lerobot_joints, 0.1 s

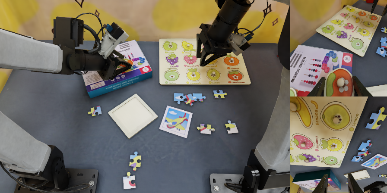R joints 8 114 91 -70 -17 86, 354 -141 96, -9 28 -96, -98 -21 3, 33. L joints -5 91 37 7 41 31, 345 96 89, 46 -70 -55, -82 -57 4, 44. Camera -84 0 564, 54 5 -84, 4 -100 -3
{"right_j1.pos": 8.0, "right_j2.pos": 113.9, "right_j3.pos": 90.8, "right_j4.pos": -69.7, "right_j5.pos": -16.6, "right_j6.pos": 85.9, "right_grip.pos": 36, "left_j1.pos": -5.3, "left_j2.pos": 90.6, "left_j3.pos": 37.5, "left_j4.pos": 7.0, "left_j5.pos": 40.8, "left_j6.pos": 31.3, "left_grip.pos": 48}

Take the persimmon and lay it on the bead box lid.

{"right_j1.pos": -0.5, "right_j2.pos": 114.6, "right_j3.pos": 87.7, "right_j4.pos": -65.7, "right_j5.pos": -16.6, "right_j6.pos": 85.9, "right_grip.pos": 40, "left_j1.pos": -4.0, "left_j2.pos": 97.0, "left_j3.pos": 37.7, "left_j4.pos": 9.8, "left_j5.pos": 41.2, "left_j6.pos": 36.8, "left_grip.pos": 43}
